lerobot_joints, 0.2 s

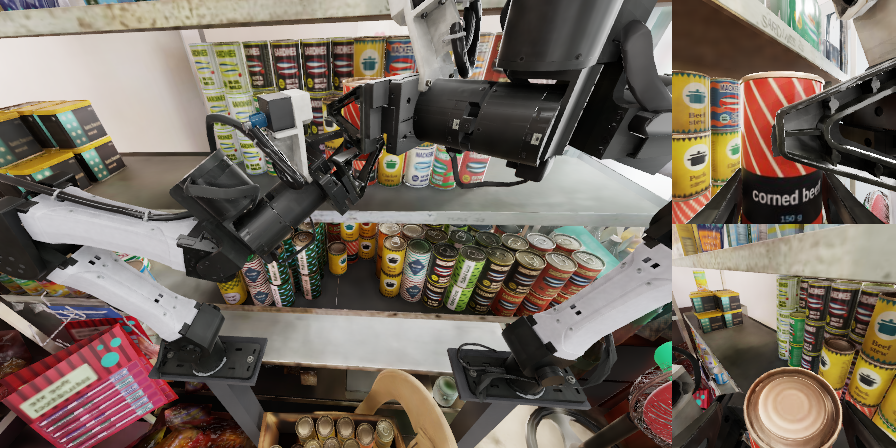R joints 97 64 84 -23 50 2, 91 2 498, 68 74 -3, 74 -68 1, 84. L joints -89 57 40 49 -32 19, 95 2 453, 54 -71 45, -79 -61 -1, 52. Camera -245 5 570, 79 8 -60, 8 -100 -4
{"right_j1.pos": 96.9, "right_j2.pos": 64.4, "right_j3.pos": 84.2, "right_j4.pos": -23.3, "right_j5.pos": 49.6, "right_j6.pos": 1.7, "right_grip.pos": 91, "left_j1.pos": -89.1, "left_j2.pos": 56.9, "left_j3.pos": 39.6, "left_j4.pos": 48.8, "left_j5.pos": -31.6, "left_j6.pos": 18.8, "left_grip.pos": 57}

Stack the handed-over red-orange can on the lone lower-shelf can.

{"right_j1.pos": 96.9, "right_j2.pos": 64.4, "right_j3.pos": 84.2, "right_j4.pos": -23.3, "right_j5.pos": 49.6, "right_j6.pos": 1.7, "right_grip.pos": 91, "left_j1.pos": -90.4, "left_j2.pos": 56.9, "left_j3.pos": 40.0, "left_j4.pos": 49.7, "left_j5.pos": -33.2, "left_j6.pos": 20.4, "left_grip.pos": 43}
